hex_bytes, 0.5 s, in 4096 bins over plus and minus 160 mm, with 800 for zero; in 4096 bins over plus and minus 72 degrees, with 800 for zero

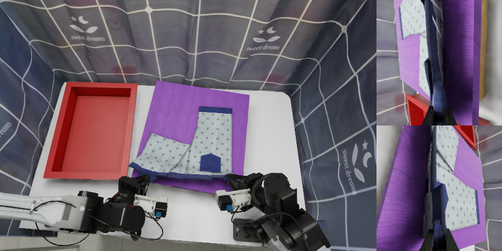R 142 761 164, -59 55 59, 3 -71 70, 14. L -111 764 160, 45 59 67, -13 78 -61, 11. Camera 920, 2 91 40, 100 -2 0

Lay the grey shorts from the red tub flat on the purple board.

8007FC802800800800FFF7E98148087F27FD80E754
